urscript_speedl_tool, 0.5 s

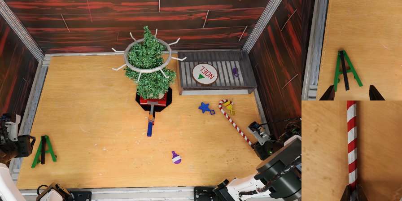R 448 905 232, -17 93 31, 85 -2 52, 10. L -463 717 210, -6 82 57, 100 0 9, 42. Camera 924, -1 89 46, 100 2 0

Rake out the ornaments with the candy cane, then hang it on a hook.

speedl(in_tool([0.000, -0.006, 0.000, 0.04, 0.00, -0.08]), a=5) # right
rq_move(255) # right
speedl(in_tool([0.000, 0.000, 0.000, 0.00, 0.00, 0.00]), a=5) # left
rq_move(139) # left
